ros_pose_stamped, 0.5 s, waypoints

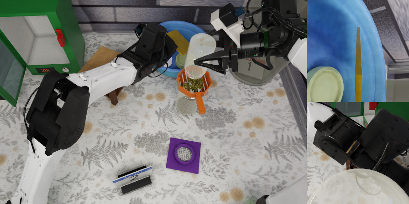R 378 -128 295, 17 92 -36, 98 -17 1, 63. L 550 -81 138, 74 -51 -44, 15 -51 85, 4. Camera -3 -2 709, 49 -2 -87, 0 -100 2
right_pose: {position: {x: 0.3776, y: -0.1281, z: 0.2950}, orientation: {x: -0.628, y: -0.533, z: -0.437, w: 0.360}}
right_gripper: {position: 0.0630}
left_pose: {position: {x: 0.5498, y: -0.0806, z: 0.1381}, orientation: {x: 0.806, y: 0.261, z: 0.325, w: 0.420}}
left_gripper: {position: 0.0037}

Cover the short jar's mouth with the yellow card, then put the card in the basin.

right_pose: {position: {x: 0.3900, y: -0.1482, z: 0.2949}, orientation: {x: -0.612, y: -0.569, z: -0.462, w: 0.298}}
right_gripper: {position: 0.0397}
left_pose: {position: {x: 0.5487, y: -0.0805, z: 0.1445}, orientation: {x: 0.807, y: 0.256, z: 0.324, w: 0.422}}
left_gripper: {position: 0.0353}
